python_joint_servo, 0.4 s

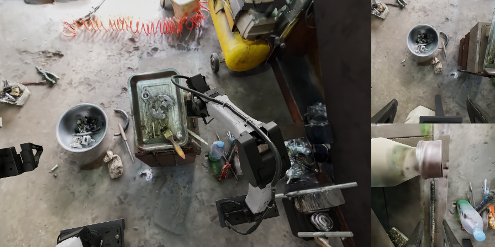R joints 16 116 81 -39 -3 23, 417 -157 362, 24 14 -96, -9 -98 -16, 23. L joints 13 77 99 -85 6 12, 275 338 643, 48 1 -88, 0 -100 -1, 92. Camera 109 -66 1156, 31 -6 -95, -18 -98 0
right.servo_j([0.278, 2.030, 1.412, -0.685, -0.054, 0.399])
right.gripper.move(0.023)
left.servo_j([0.233, 1.344, 1.736, -1.475, 0.110, 0.213])
left.gripper.move(0.092)

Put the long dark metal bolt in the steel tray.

right.servo_j([0.286, 2.043, 1.377, -0.642, -0.052, 0.423])
right.gripper.move(0.024)
